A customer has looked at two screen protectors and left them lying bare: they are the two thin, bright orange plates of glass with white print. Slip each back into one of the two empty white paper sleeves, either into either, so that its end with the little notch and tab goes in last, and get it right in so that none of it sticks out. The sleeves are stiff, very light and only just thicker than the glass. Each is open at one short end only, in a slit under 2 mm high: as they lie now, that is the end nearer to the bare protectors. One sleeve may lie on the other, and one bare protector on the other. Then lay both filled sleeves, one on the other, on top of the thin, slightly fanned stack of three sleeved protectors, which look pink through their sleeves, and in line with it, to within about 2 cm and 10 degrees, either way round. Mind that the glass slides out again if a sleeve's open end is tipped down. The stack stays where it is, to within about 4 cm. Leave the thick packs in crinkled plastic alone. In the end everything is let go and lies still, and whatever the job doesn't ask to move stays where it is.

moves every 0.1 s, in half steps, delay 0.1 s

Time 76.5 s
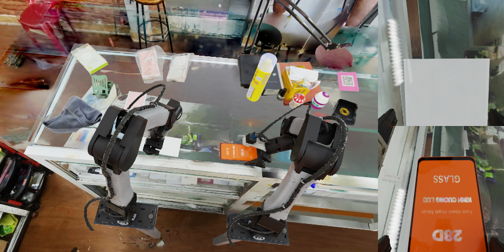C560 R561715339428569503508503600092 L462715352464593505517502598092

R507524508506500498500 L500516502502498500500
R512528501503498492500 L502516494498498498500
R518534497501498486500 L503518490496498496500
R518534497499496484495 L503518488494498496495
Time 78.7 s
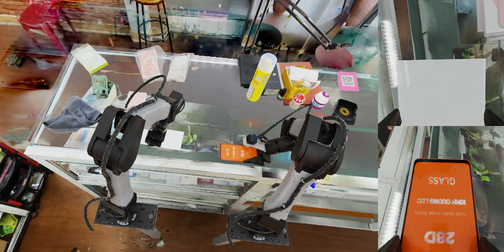C560 R560716340425566506509500600073 L465708357465593509521498598083

R501448510504502496500 L522498579498536506500
R499420510502504496500 L522496581500536504500
R497412514504504498500 L517494567502530504500
R483418517504512498500 L519494573502530504500
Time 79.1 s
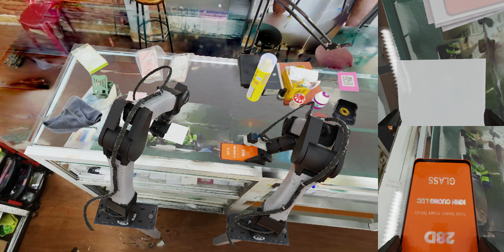C560 R560711340426567506509500600073 L470708369466593513537500593083

R465434515502518502500 L520494583504532504500
R447444516500522504500 L520500585504532504500
R439452522502526506500 L515504575504530504500
R438464533504530506500 L508510554504522504500
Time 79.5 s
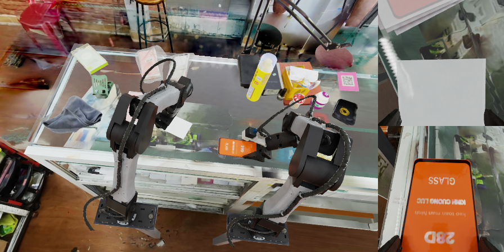C560 R557703340428569509514501599073 L474709378468593517548500588083

R439470538508532505500 L503516538504514502500
R439474544510532505500 L498520528504508502500
R439476550513534507500 L498522524506504502500
R438474555513534507500 L496524522506504502500
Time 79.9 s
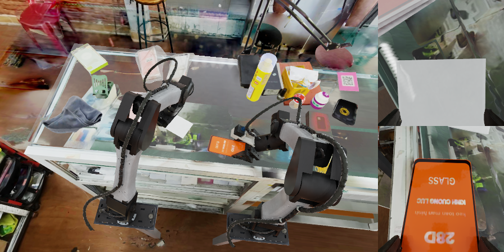C560 R546702340430570516527505596073 L476712383469593519555501584083

R438474557515534507500 L495526518
R440472558516534505500 L493530509500502502500
R444472560516536505500 L492530501496502502500
R444470560518536503500 L491536487490502501500
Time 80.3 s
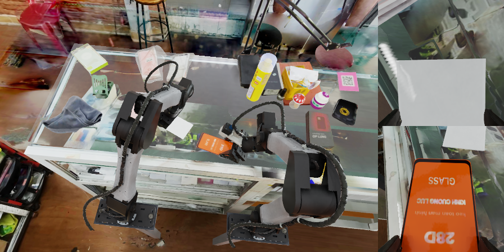C560 R535703341432570523539507592073 L476716383469593520555500583083

R444468562518536505500 L492548474482502501500
R444470562520536505500 L492550471482502499500
R448470564520536505500 L492552471480502499500
R462468559522530504500 L492552469480502499500
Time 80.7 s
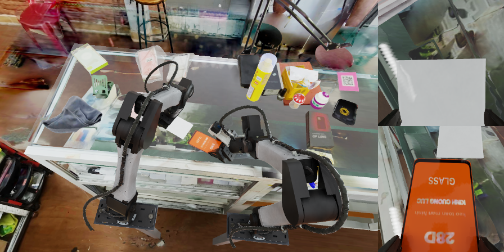C560 R526705343437571530550508586073 L476716383469593520556500583083

R468466558523526506500 L492552471480502499500
R472468554523524506500 L492552471480502501500
R469472548523520506500 L490552471480502501500
R471476544521516507500 L490550471480502499500
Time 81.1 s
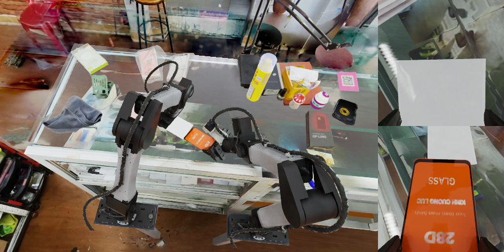C560 R522705346441572538559506580073 L476716383469593520556500583083

R475476542519514507500 L492550471480502499500
R475474542521514507500 L492552471480502499500
R473472540521512509500 L490552471480502501500
R473474538521512509500 L490550471480502501500
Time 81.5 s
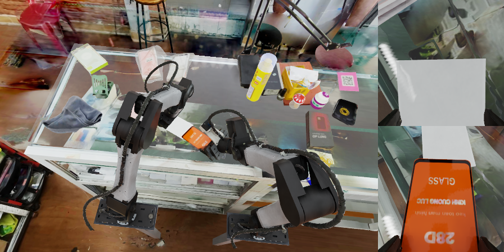C560 R519707347444572541564505577073 L476716383469593520556500583083

R477470538521510509500 L490550471480502501500
R481466537521506509500 L492550471480502499500
R484462535521504509500 L492550471480502499500
R484464533519502507500 L490552471480502499500
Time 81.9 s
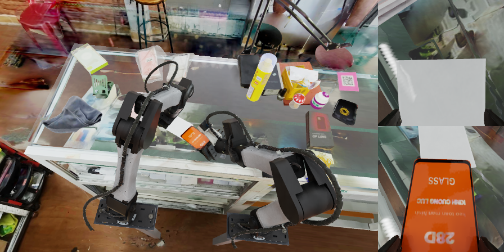C560 R518708347446572543566505575073 L476716383469593520556500583083

R484464533519502507500 L490552471480502501500
R484464533519502507500 L490552471480502501500
R484464531519502509500 L490550471480502501500
R484464531519502509500 L492550471480502499500
R484462531519502509500 L490552471480502499500
R484462531521502507500 L490552471480502499500
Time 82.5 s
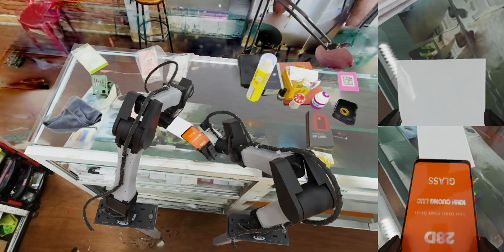C560 R518708348446572544567505574073 L476716383469593520556500583083

R484464531521500507500 L490552471480502501500
R484464531521500507500 L490550471480502501500
R482462531521500509500 L490550471480502501500
R482462531521500509500 L492552471480502499500
R482462531521500509500 L490552471480502499500
R482464531519500509500 L490550471480502499500
R482464529519500509500 L490552471480502501500
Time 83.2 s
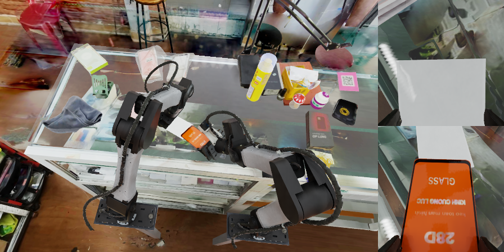C560 R518708348446572544567505574073 L476716383469593520556500583083

R484466527519500507500 L490550471480502501500
R486468527517500507500 L490550471480502501500
R486468525517500507500 L492552471480502499500
R486468525517500507500 L490552471480502499500
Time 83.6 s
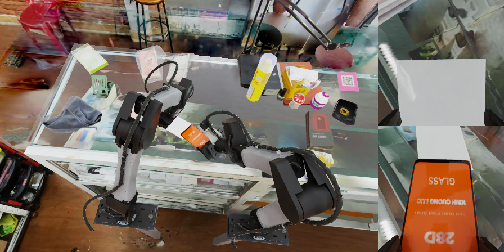C560 R518708348446571545567504574073 L476716383469593520556500583083

R486468525517500507500 L492550471480502499500
R486468525517500507500 L490550471480502501500
R486468525517500507500 L490550471480502501500
R488470523514500505500 L490552471480502501500
R491476521512500505500 L490552471480502499500
R495480514508502503500 L490552471480502499500
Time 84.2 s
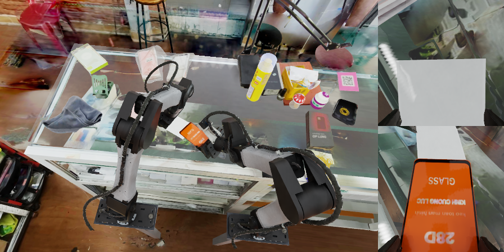C560 R517706350445569547567503574073 L476716383469593520556500583083

R497484512506502502500 L490552471480502499500
R497486510506502502500 L490552471480502501500
R497486510506500502500 L490550471480502501500
R497486510 L490552471480502501500
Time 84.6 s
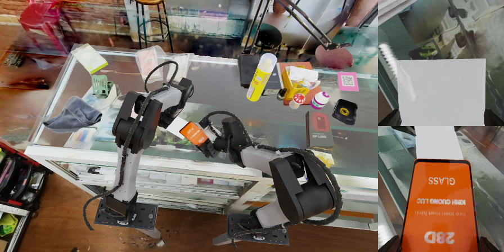C560 R517706350444568548567502574073 L476716383469593520556500583083

R499486510 L492552471480502499500
R499486510 L490552471480502499500
R493490515506498504500 L490550471480502499500
R487494519506496504500 L490550471480502501500
R478502530508492505500 L490550471480502501500
R469506536511488507500 L490550471480502501500
R461502543513484511500 L490552471480502499500
R457498545517480513500 L490552471480502499500
